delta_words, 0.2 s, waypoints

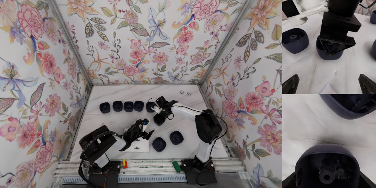R 152 858 456, -15 97 17, 75 0 66, 84. L 56 826 376, 69 36 62, 67 0 -74, 96. Camera 910, 0 77 64, 100 0 0

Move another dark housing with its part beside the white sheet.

R right 0 tipaway 0 close 8 L right 0 tipaway 0 open 1
